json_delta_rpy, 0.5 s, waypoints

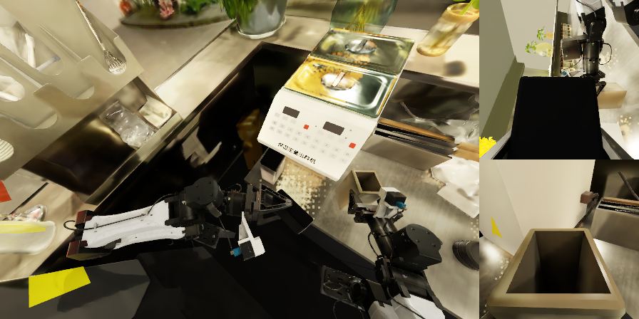R 296 -267 156, 92 24 -30, 24 -97 -3, 75. L 138 -14 333, 20 -98 -7, -18 4 -98, 76. Camera 62 4 734, 39 28 -88, 31 -94 -16

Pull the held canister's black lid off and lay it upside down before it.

{"right": {"position": {"x": 55.2, "y": -73.0, "z": 29.8}, "rotation": {"roll": -0.2, "pitch": -5.2, "yaw": -17.0}, "grip": 0.36}, "left": {"position": {"x": -10.9, "y": -4.3, "z": 10.6}, "rotation": {"roll": -8.5, "pitch": -17.5, "yaw": -5.0}, "grip": 0.37}}
